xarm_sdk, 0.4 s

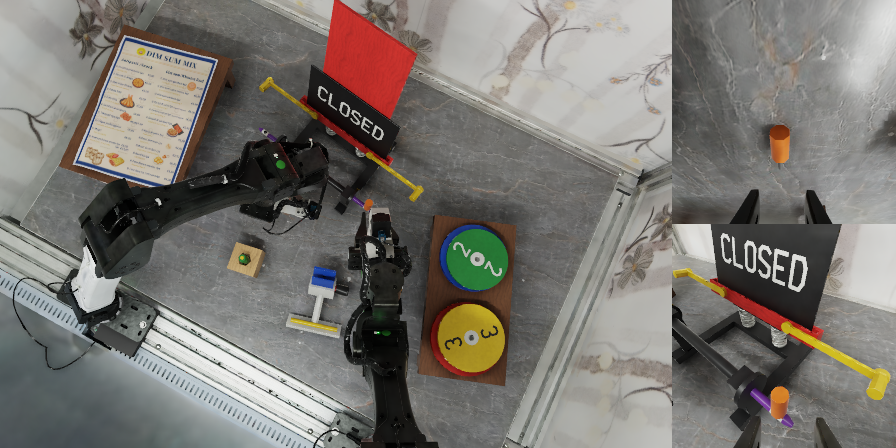R 383 -98 133, 81 45 -37, 48 -88 0, 33. L 331 133 57, -5 30 -95, -98 -19 -1, 29. Camera 203 -118 1022, 16 9 -98, 46 -89 -1
right.set_servo_cartesian([382.8, -98.2, 133.4, -179.9, -68.1, 28.6])
right.set_gripper_position(295)
left.set_servo_cartesian([331.0, 133.0, 56.9, -179.6, 17.6, -79.2])
left.set_gripper_position(262)

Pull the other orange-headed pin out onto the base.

right.set_servo_cartesian([389.1, -88.5, 134.2, -181.4, -70.0, 31.2])
right.set_gripper_position(288)
left.set_servo_cartesian([330.5, 133.1, 54.5, -179.9, 17.8, -79.2])
left.set_gripper_position(271)
